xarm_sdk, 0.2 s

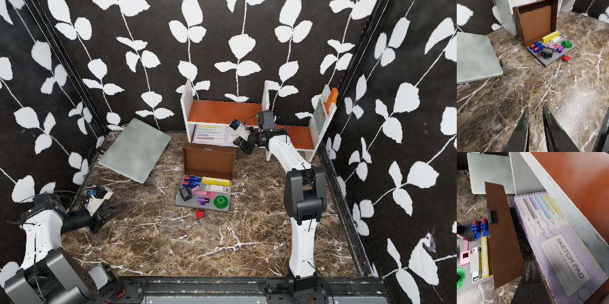R 519 -103 173, 42 68 -60, 89 -43 13, 0. L 222 316 148, 57 -58 -58, -70 -71 2, 21. Camera -131 -64 882, 65 -1 -76, 0 -100 2
right.set_servo_cartesian([519.5, -102.7, 173.3, 167.4, -51.9, 73.9])
right.set_gripper_position(0)
left.set_servo_cartesian([221.9, 316.3, 147.7, 177.8, -54.6, -42.7])
left.set_gripper_position(186)

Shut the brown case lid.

right.set_servo_cartesian([523.8, -100.9, 164.4, 167.7, -51.9, 73.8])
left.set_servo_cartesian([222.4, 316.9, 147.9, 178.0, -54.5, -42.9])
left.set_gripper_position(177)
